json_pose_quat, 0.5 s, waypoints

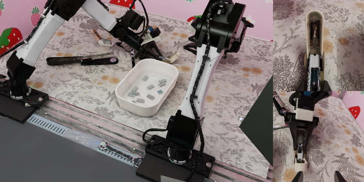R 439 -170 108, 17 92 -35, 96 -7 28, 43. L 417 -54 12, 5 -88 -47, -100 -6 0, 26. Camera -535 -444 795, 65 34 -69, 45 -89 -2
{"right": {"position": [0.439, -0.170, 0.108], "rotation": [0.294, -0.548, -0.614, -0.487], "gripper": 0.043}, "left": {"position": [0.417, -0.054, 0.012], "rotation": [0.353, 0.622, -0.589, 0.377], "gripper": 0.026}}

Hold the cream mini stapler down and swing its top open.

{"right": {"position": [0.432, -0.168, 0.107], "rotation": [0.317, -0.556, -0.600, -0.480], "gripper": 0.042}, "left": {"position": [0.421, -0.054, 0.013], "rotation": [0.347, 0.625, -0.586, 0.382], "gripper": 0.000}}
